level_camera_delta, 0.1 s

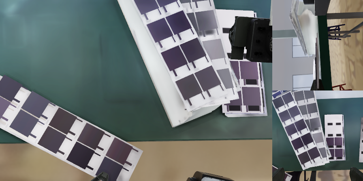R 340 710 295, -1 89 46, 100 0 1, 92. L 108 1012 73, 50 4 87, -4 100 -2, 2. Camera 1021, 17 95 25, 98 -17 0

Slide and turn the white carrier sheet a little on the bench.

R500500500 L495501502501496501498
